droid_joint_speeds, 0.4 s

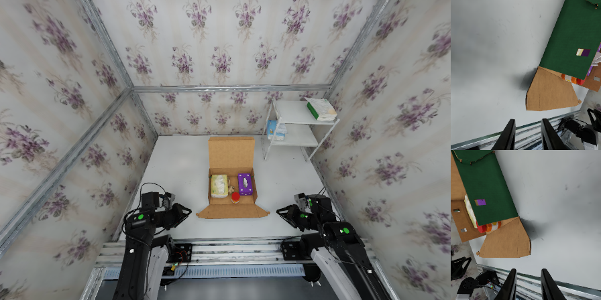R joints 6 25 25 -58 -30 47, 134 -206 100, 42 54 -73, -37 -63 -68, 27. L joints 14 39 28 -63 39 -22, 142 228 92, 35 -57 -74, 36 -65 67, 28. Camera -56 59 788, 64 -1 -77, -2 -100 1

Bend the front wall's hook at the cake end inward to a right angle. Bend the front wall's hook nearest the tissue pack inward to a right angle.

[-0.31, 0.39, -0.11, 0.15, -0.38, -0.29, 0.70, 0.01, -0.01, -0.01, 0.00, 0.00, 0.02, 0.70]
